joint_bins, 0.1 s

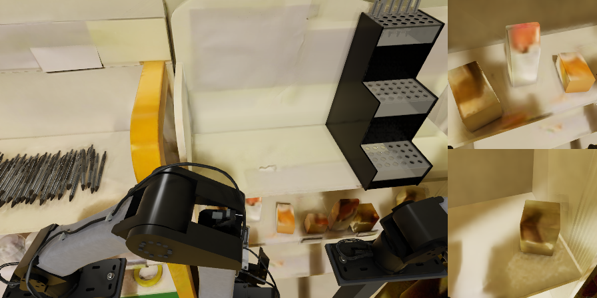R joints -88 156 35 64 -60 -53, 159 -579 -150, 87 -26 -42, -28 -96 0, 92. L joints -99 144 53 17 -64 -74, 102 -40 -120, 87 -27 -41, -29 -96 1, 92. Camera -218 19 540, 72 -4 -69, -7 -100 -1

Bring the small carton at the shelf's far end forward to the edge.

128 128 128 130 128 128 255 128 128 128 128 128 128 255
